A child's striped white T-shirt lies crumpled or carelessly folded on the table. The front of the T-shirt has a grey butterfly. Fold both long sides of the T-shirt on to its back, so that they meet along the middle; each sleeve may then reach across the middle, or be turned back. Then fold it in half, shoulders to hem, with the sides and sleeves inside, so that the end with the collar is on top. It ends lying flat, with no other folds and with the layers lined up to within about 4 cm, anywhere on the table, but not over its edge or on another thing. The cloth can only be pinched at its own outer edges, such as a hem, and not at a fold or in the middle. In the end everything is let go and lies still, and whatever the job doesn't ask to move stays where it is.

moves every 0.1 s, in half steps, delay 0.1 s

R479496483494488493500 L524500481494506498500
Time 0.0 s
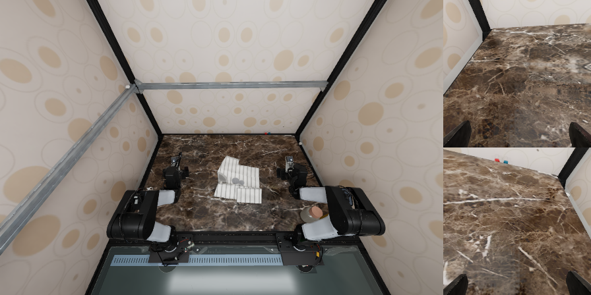C550 R606682364518548586597475494095 L431679362475540588597513522094

R458494465486478486500 L550498465490510494500
R444488451482468480500 L567496448486514492500
R433486446479462477500 L571494444484514492500
R431496444475460476491 L564506439481510493491
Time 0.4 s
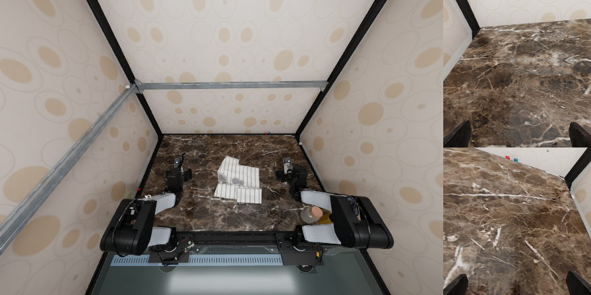C550 R601679359513551585595469503095 L439677358482543588598512514094

R432508438469458473491 L564516434476510495491
R433512434469458473474 L560520433475508497474
R435510435472458472478 L555518433477506500479
R436506437475458471468 L553516435478504500468
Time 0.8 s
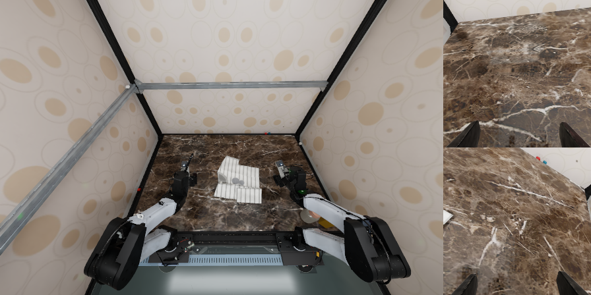C550 R591677351503559581588460526071 L452676349493550586600509503071

R437500440475460471478 L551512438480504503478
R442494444479460471483 L548506441483504504482
R445486449482462469493 L548498448487504506493
R449486448484462468500 L548488452492502505500
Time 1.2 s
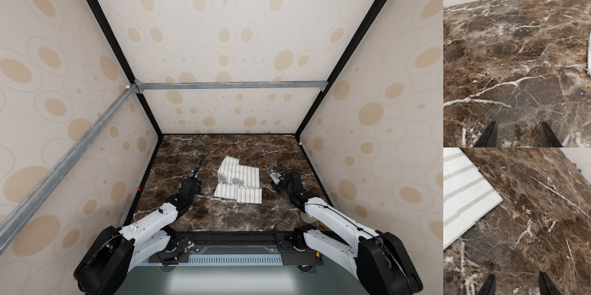C550 R579678342493568573573454550040 L464680339499558581599511493040

R449486448487462467500 L549482457496502505500
R453486448487464467500 L549480457498502506500
R453484448489464468500 L547480456498500506500
R455482451491464469500 L548478458500500506500
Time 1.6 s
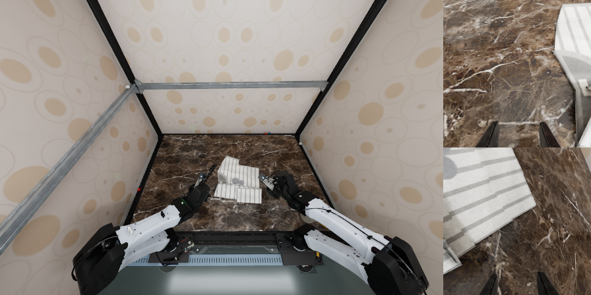C550 R569677334488574566553449567038 L475679330505562578598514483039

R457482451493464467500 L545482460502500507500
R476484467496476477500 L522486476502496507500
R481484471498480478500 L516488480504496506500
R480484473497480480500 L519484484506496507500
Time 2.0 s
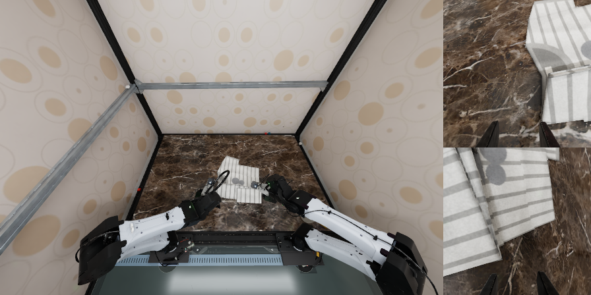C550 R562676327486579560532446578038 L484679323508563577596516476039

R474482473497478480500 L527482480507500505500
R483486483498484484500 L519482488506498502500
R488490487499488487500 L513480494506496502500
R490490488499490487500 L510482495505496504500
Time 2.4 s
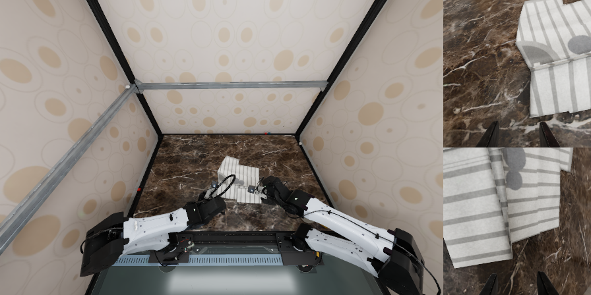C550 R558675324487581557520445581038 L488678319510563577595518474039

R485488488501488487500 L515482493505498504500
R485484490502490490500 L513484494506496502500
R488486491501490492500 L510484495506496502500
R488486491499490491500 L510484497506496502500
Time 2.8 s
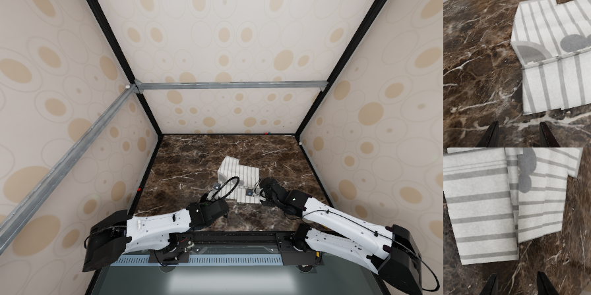C550 R555674321487582556512445583038 L491678317510563577594519472039

R488486491499490491500 L510482497506496502500
R488486491501492492500 L509482499506496502500
R493488495500494494500 L504482501506496502500
R498490499 L499484504506496502500
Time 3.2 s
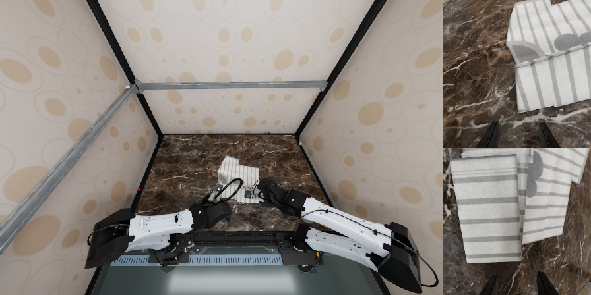C550 R554674320487583555507446584038 L493678316511563577594520471039

R499490502 L498484506506496502500
R499488502 L498484506506496502500
R499488504 L498484506506496502500
R499490504 L498484506506496502500
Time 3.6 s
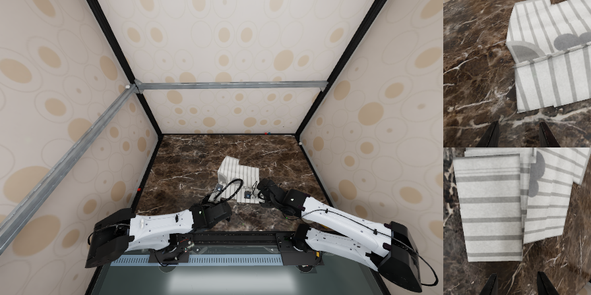C550 R554674320488583554506446584038 L493678316510562577594520471039

R499496502 L498488506504496501500
L499492504
hold
hold
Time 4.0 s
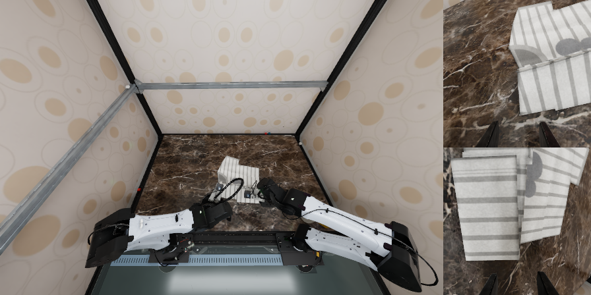C550 R554673320488583555505446584038 L493676317509561579594521473039

hold
hold
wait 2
R493518512 L501522515502504505500
R487534523 L499540525503508508500
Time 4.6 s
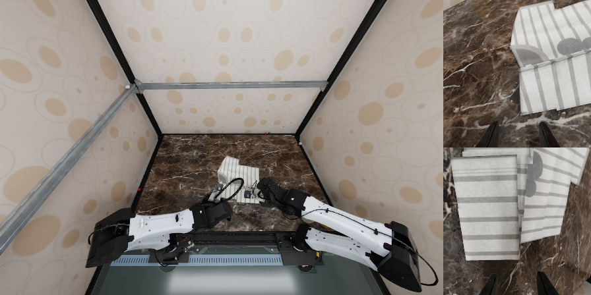C550 R554673320488583554505446584038 L493676317508561579594522473039

R485542528 L499552532505512510500
R486542527 L494554528504514512500
R491530518 L504534517502514507500
R494526517502500505500 L514524514500512500500
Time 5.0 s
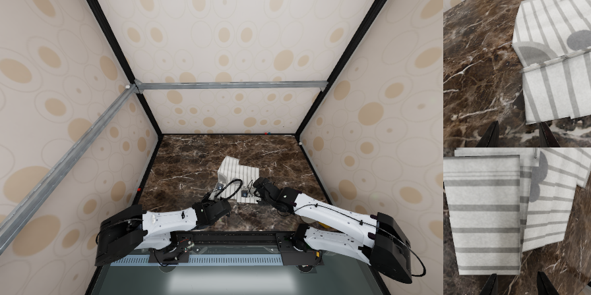C550 R552678323490584554503446584038 L491682321506560580592528473039

R498526516 L514520514499510497500
R501530513 L510526514498508499500
R502530511 L506530513497508501500
R501528509 L505528510497508501500
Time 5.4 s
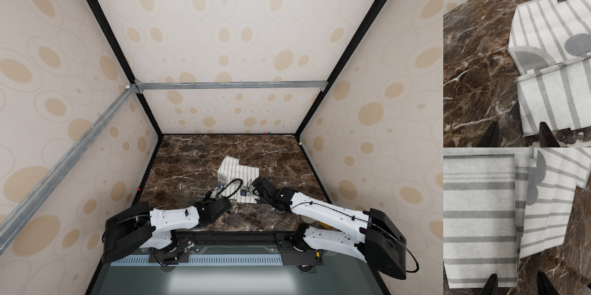C550 R551681326490583556504445583038 L493684324508558581591528471039

R502524507 L502524505497506501500
R502524507 L502522505497506501500
R502524507 L502524505496506500500
R502524505 L500522504496506500500
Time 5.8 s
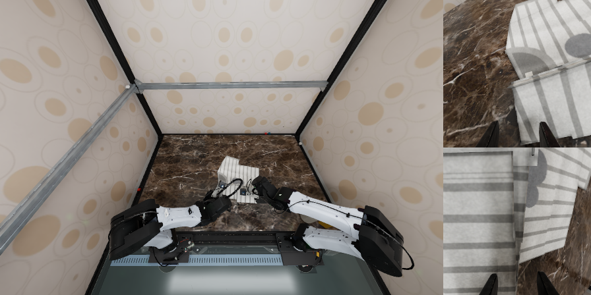C550 R551682328489582556504444583038 L494686326508558581591529471039

R504522500 L501518503496506499500
R503516497 L501514498496506499500
R503514497 L500514496496506500500
R506514496 L496516494496506500500
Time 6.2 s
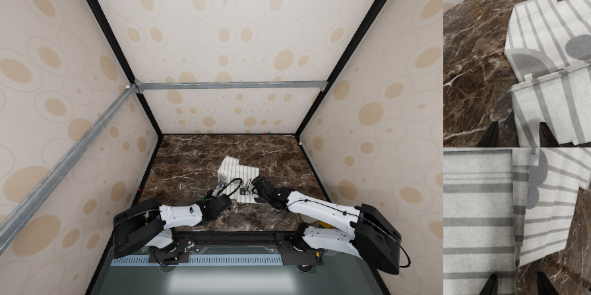C550 R550684328489582556504444583038 L494687327508558581591528470039

R506514496 L496516494497506501500
R504512495 L495514496
R501506498499500502462 L499508497497504501462
R500502500499500502462 L502502501498502499462
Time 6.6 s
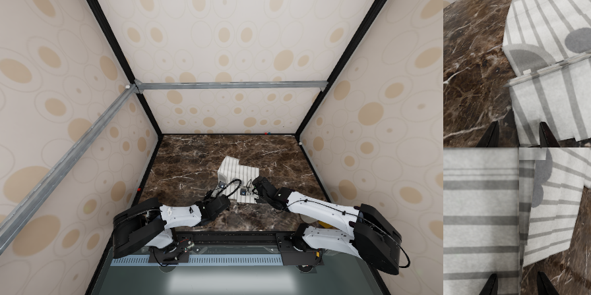C550 R551685328489583555504445583027 L494689326509559580590528468028

R500502500499500502484 L500500500500500500484
R500500500500500500489 L500500500500500500491
R500500500500500500489 L500500500500500500491
R500500500500500500489 L498500499500500500491
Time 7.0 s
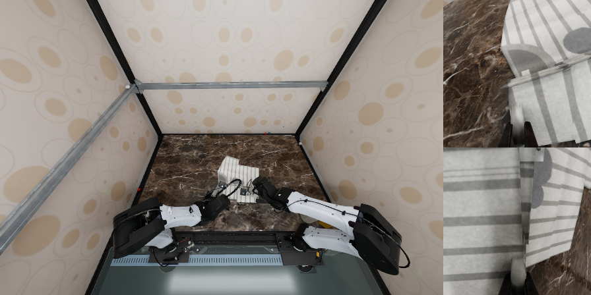C550 R551685328488583555505445583012 L494689326510560580590528467010

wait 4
R505468498502498501490 L504472491484496496491
R508434495504494500490 L505444481469494490491
R512402492506490500490 L511416476457490484491
R511382494508488501490 L510406469451488481491
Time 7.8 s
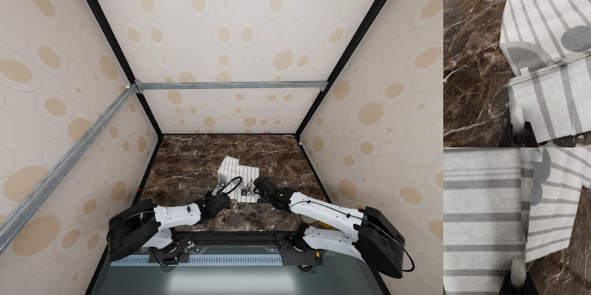C550 R552682327487582555504445583012 L495684326511565575591524466010

R514384490504488500490 L499422459443488487491
R521396484501488496490 L488436446436490493491
R522402481500488496490 L487436444435490492491
R521400478500486496490 L489430440435488490491
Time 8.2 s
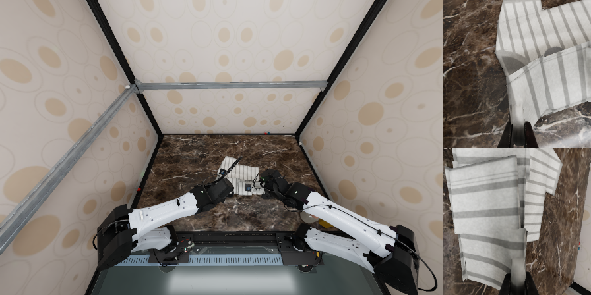C550 R552663328482579559501440580012 L499669324516579560594506467010

R521398478501486496490 L492428437436488488491
R519396477501486496490 L493430435435490490491
R521398474503486497490 L494434431435490492491
R521398472503486497490 L497430428435490492491
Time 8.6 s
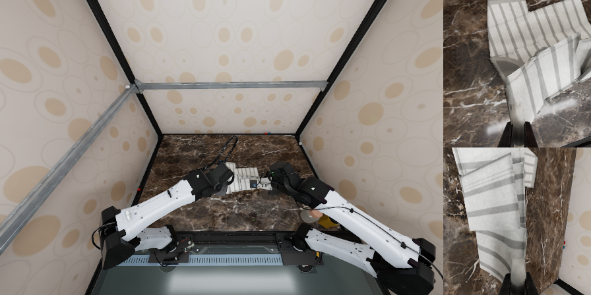C550 R554647327479577560496438578012 L500655319521590539596489473010

R525386467507484498490 L503414420449490483491
R528372461510482502490 L508398413465488474491
R530364456514480503490 L512386406480488469491
R532364450516480504490 L517372404488486465491
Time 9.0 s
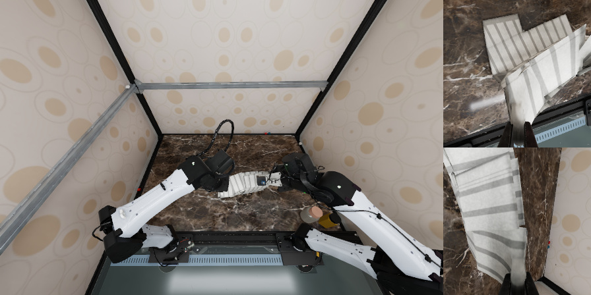C550 R557628324473574562491434575012 L503641312529593522595475480010

R531370448515480501490 L520364407492484460491
R531374446515480501490 L518366415492480460491
R529378447513480501490 L515372420493478463491
R528382449513480501490 L517372423493478463491
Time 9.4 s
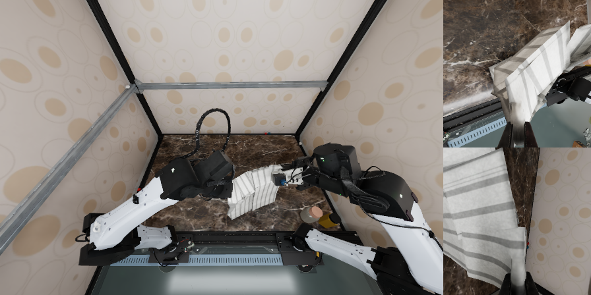C550 R560608318466566567488426567012 L509623300545586522589458483010

R519428462507484498490 L506414451494480476491
R509476478500490496490 L496462481494482489491
R503512486494494493490 L490502503495484502491
R501508492495496496490 L492508505496488505491
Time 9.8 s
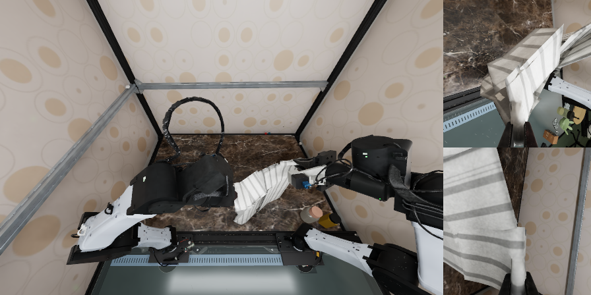C550 R564592312460560569484421560012 L513606289559577523580442488009

R500500494 L492504503497492503492
R500496496 L493504502499494504492
R499494497 L496502500
R501492498
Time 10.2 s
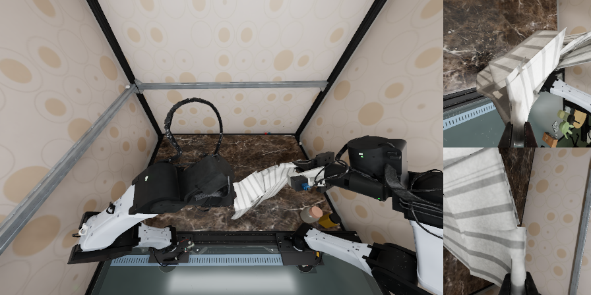C550 R564593312460563567481423561012 L512607290557579525582443492009

R500492500 L497496501
R500494500 L500494500
L501494498
L501494498
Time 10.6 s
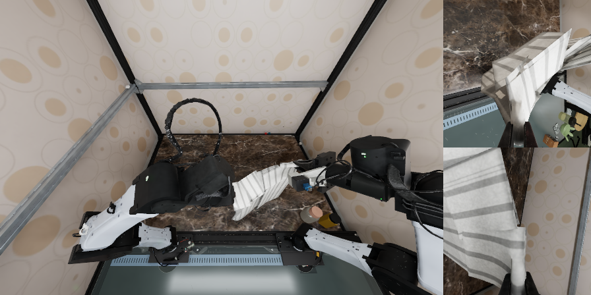C550 R564593311459562567482423561012 L511607290556579525583444493009

L500496500
hold
hold
hold
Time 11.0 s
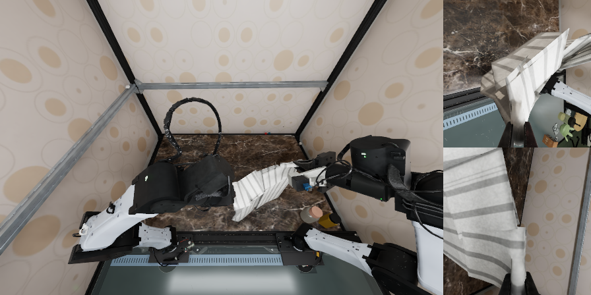C550 R564593311459562567482423561012 L511607290556579526582444493009

hold
hold
hold
hold
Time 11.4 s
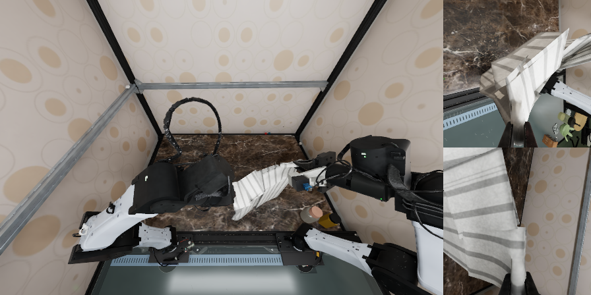C550 R564593311459562567482423561012 L511607290556579526582444493009

hold
hold
hold
hold
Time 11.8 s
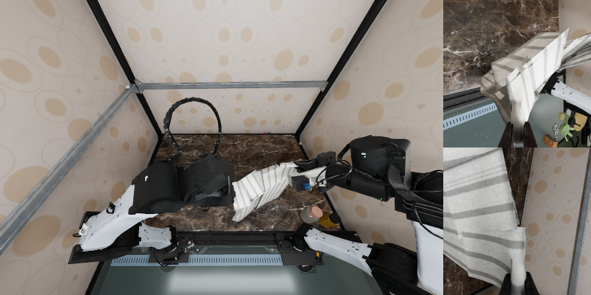C550 R564593311459562567482423561012 L511607290556579526582444493009

hold
hold
hold
hold
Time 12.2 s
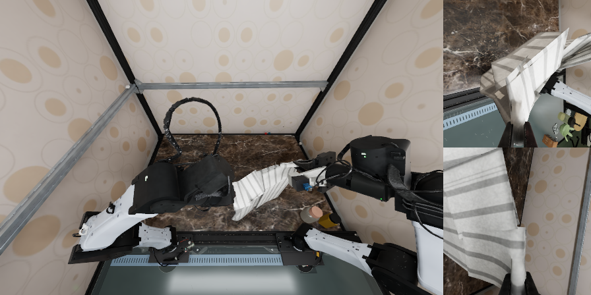C550 R564593311459562567482423561012 L511607290556579526582444493009

hold
hold
hold
hold
hold
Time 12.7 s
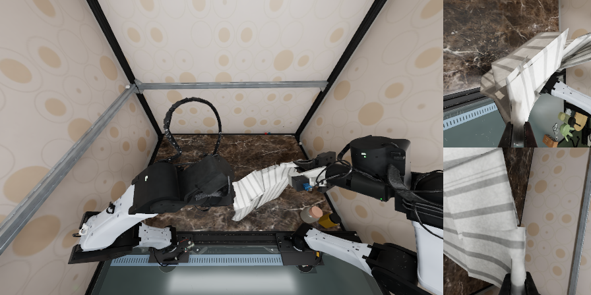C550 R564593311459562567482423561012 L511607290556579526582444492009

hold
R493516525498500499490 L493514523
R486532548494502498490 L486530548499500504492
R478546569493500497490 L481546568498502506492
R476532551496494499490 L489536545498506506492
R474528552498492499490 L493538540499510504492
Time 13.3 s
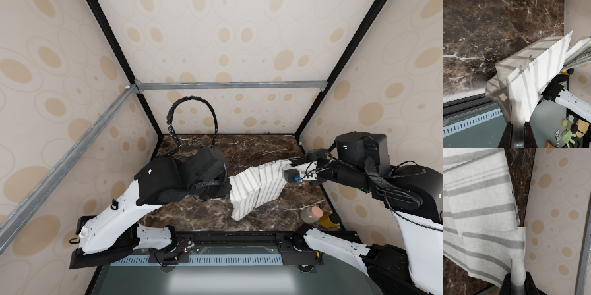C550 R563598319463566566484426565012 L508611299553580527584446496009

R471526553498492499490 L491540546499510502492
R472534562498494499490 L485552561496506505492
R478526545498494499490 L492538544499506504492
R480530548499494497490 L495536541499510502492
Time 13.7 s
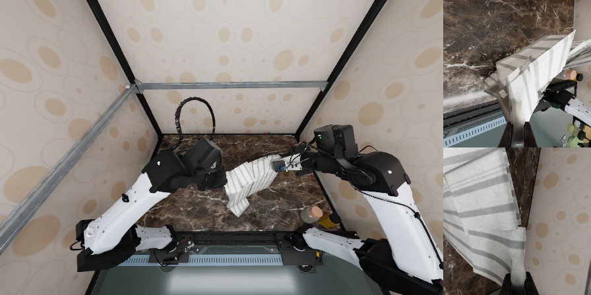C550 R560604328463568563482428567012 L505616306551582526585448496009

R477530553499494497490 L495546552499510504492
R475540565497496497490 L488560566495506507492
R479534550494496498490 L494548549495506507492
R481534550494496498490 L497548548496508505492
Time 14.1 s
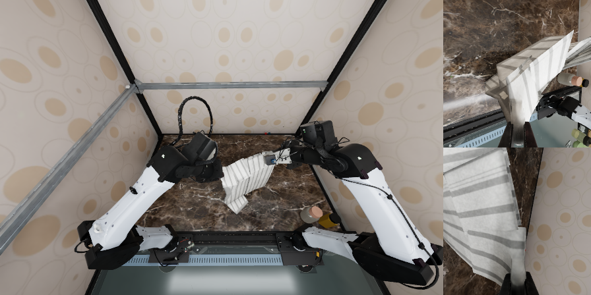C550 R557609337464570561482430569012 L502621315551582526586449495009

R480532552 L495550554496508505492
R478540562494496498490 L487560568495506507492
R480534546495496496490 L492552550493506506492
R480538546495496496490 L493554547494506504492
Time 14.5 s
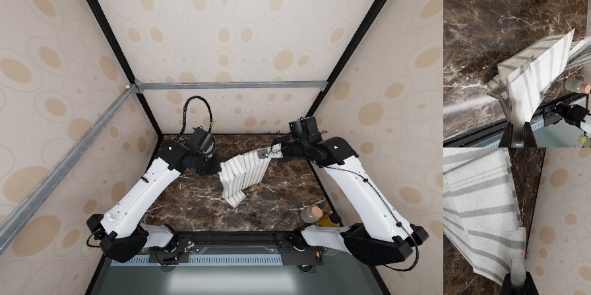C550 R554616348465573559481433572012 L500627325548584525587451495009

R481538549496496499490 L492556548494506504492
R480546559496496499490 L485566561494504504492
R485540544494496498490 L491556546494504504492
R484546541495496496490 L493560542492506503492
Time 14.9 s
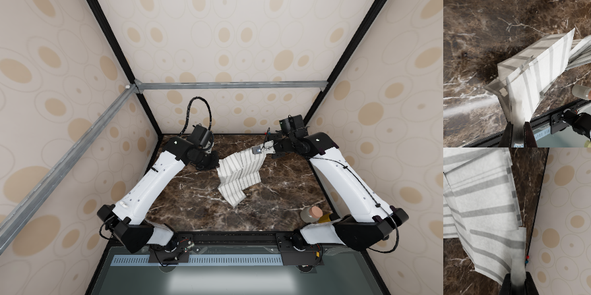C550 R551623356466575557481435574012 L497634334546585524588453495009

R482550540496494499490 L493560542493506502492
R481562550494496498490 L488572553493504502492
R486554537494496498490 L492564538492504503492
R485556539494496498490 L492564538493504502492
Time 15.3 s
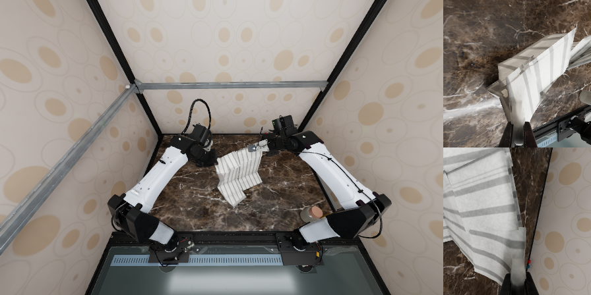C550 R549629363466576556480436575012 L495640341546586523589454495009

R484554541496496499490 L491564541493504502492
R481562550494496498490 L484574552493502502492
R484554537495496496490 L489566539490502503492
R486556537493496495490 L491568535491502501492
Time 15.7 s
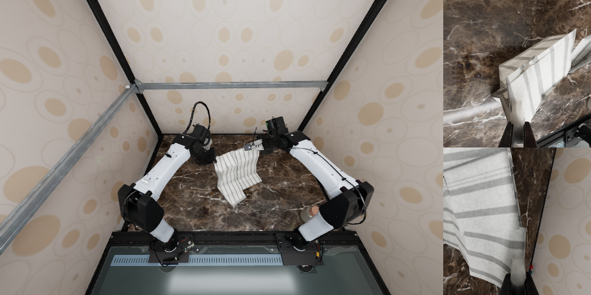C550 R547639371467578554480439576012 L493649350544587522590456495009

R484552541494496498490 L491566540491504501492
R483562551494496498490 L485574550491502501492
R487546540496496499490 L488564536491502501492
R485542539496496499490 L489558539494502500492
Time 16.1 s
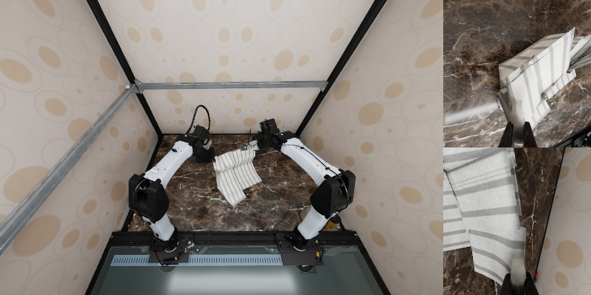C550 R545649378468580551479442579012 L491658356543588519590457496009

R483536545 L492552544496502499492
R479546556498496499490 L488562553496502500492
R485542539496496499490 L491552541
R486548537494496498490 L491552541
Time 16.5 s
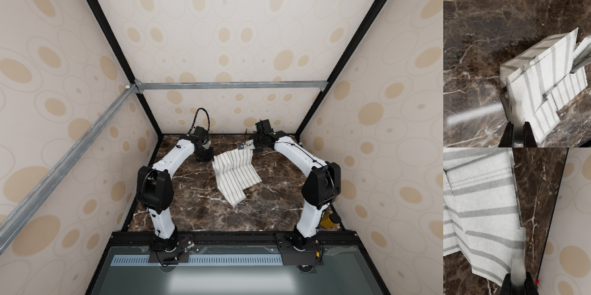C550 R543655385468580550479442579012 L489664363542589518591458496009

R485548539494496498490 L489550545496502500492
R480556552494496498490 L486560559
R486548536494496498490 L488554543494500500492
R488556532493496497490 L488558536492502499492
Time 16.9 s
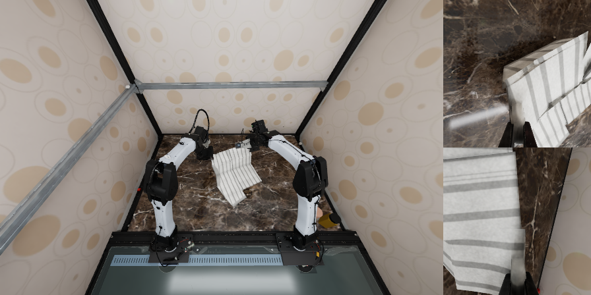C550 R540663393469581549479443580012 L487672370541589518591459496009

R487558534491496496490 L489556539492502499492
R481564549493496497490 L487562551494502500492
R489558530491496496490 L488556532491500501492
R491570518487494495490 L489560524489500502492
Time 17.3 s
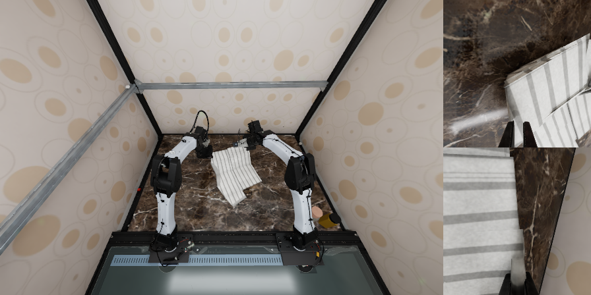C550 R538672402469582549479444580012 L485680379540590517592460496009

R491568514485494494490 L494554521489502502492
R487570517485496494490 L493556525489502502492
R492562503485496494490 L490552509486500503493
R496558494485496494490 L489550500486498503493
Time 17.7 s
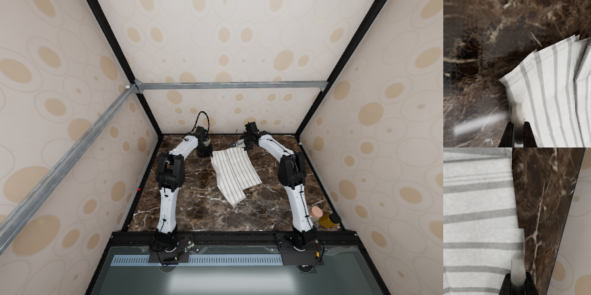C550 R536679407470583547478446581012 L485685385540590517592460496008

R495548492485496494490 L490542498486498503493
R493544495487496495490 L493540502488500504493
R495546492487496495490 L491542501488500504493
R497548486485496494490 L489542496486498503493
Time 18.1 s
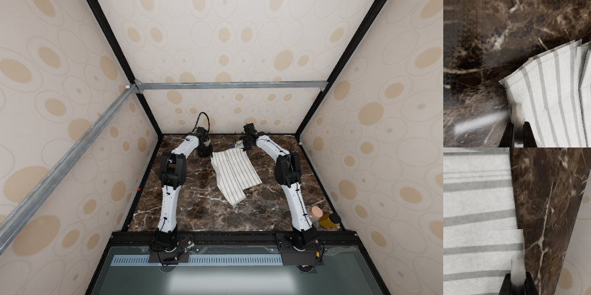C550 R535685410470584545478448583012 L485689388539591515592461496008

R497544486485496494490 L488540493486498503493
R496540488487496495490 L488536493488498504493
R497538486487496495490 L490536494488498504493
R498540484487496495490 L490536494488498504493
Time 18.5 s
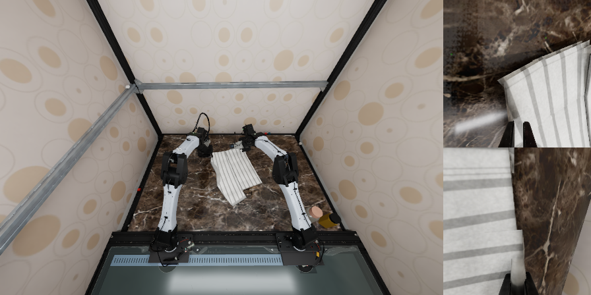C550 R535689411471585544478449583012 L484691389539591514592461497008

R498536484487496495490 L490536494488498504493
R498532482486496497490 L489534489488498504493
R499526480489496496490 L488530487488498504493
R500524478489496496490 L488526487490498505493
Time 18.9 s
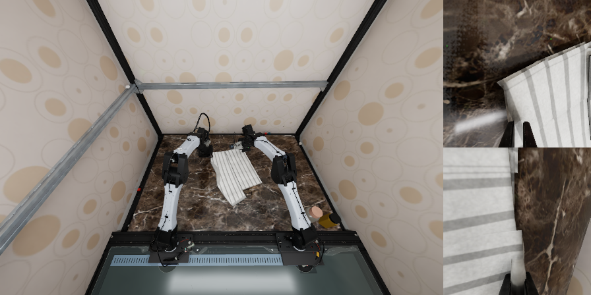C550 R534691412471586543477450584012 L484693389539591513592461497008

R500522478489496496490 L490526488490498503493
R500522478489496496490 L490526488490498503493
R499522480490496498490 L492524488490498503493
R499518485492496499490 L493520491492498503493
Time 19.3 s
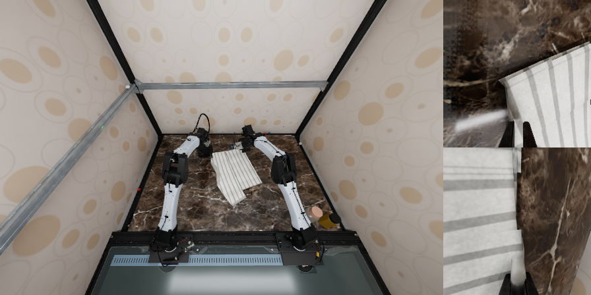C550 R535692411472587541477452585012 L484694389538592511592462498008

R497512490 L497512492
R498508493
R499504497
hold
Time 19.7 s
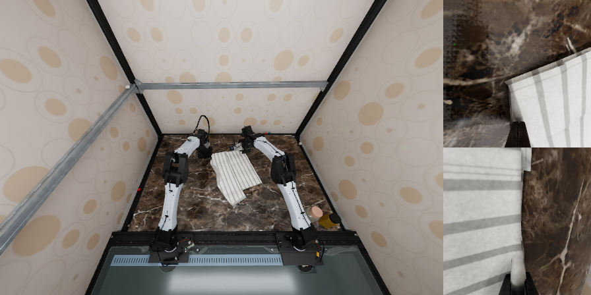C550 R535694409472588538475455586012 L483696388537593509593463499000

hold
hold
R499498502502502501521 L500492500
R499498502502502501521 L500484500
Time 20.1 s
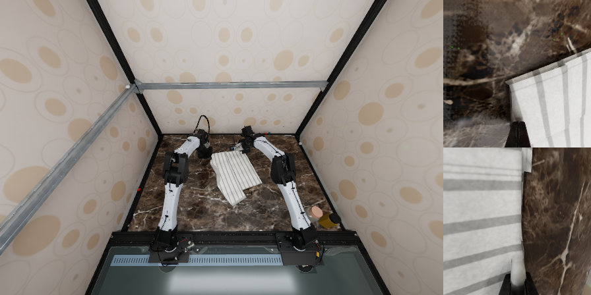C550 R534694409471588538475455586013 L483696388537593509593463499000

R503486499496514505517 L500474500
R507482488488528510500 L497464501
R510470485483542517500 L497456503
R510460485481548521500 L495452502
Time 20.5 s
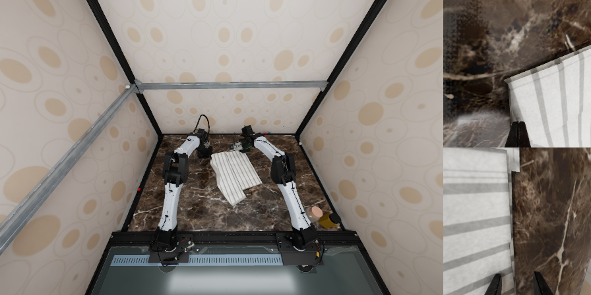C550 R534693410471587539482455587031 L483695387536593508593464500000

R513448483481552523500 L493448502
R512438481481554523500 L492442503
R511428483483554523500 L492440503
R508414490486554525500 L493438502
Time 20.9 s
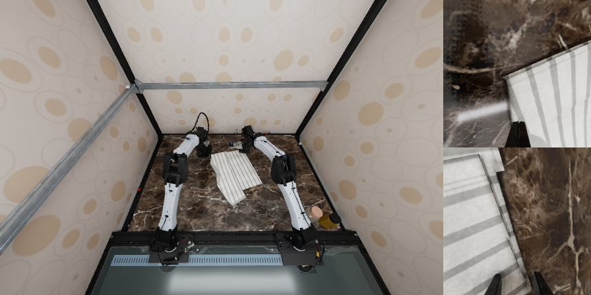C550 R535693407472590535506465594031 L482691387536593507593464500000

R506404496492556527500 L494440498
R504398500494556528500 L493440495
R502406488494554526500 L493434485512510496500
R500416478494552521500 L490428477520516493500
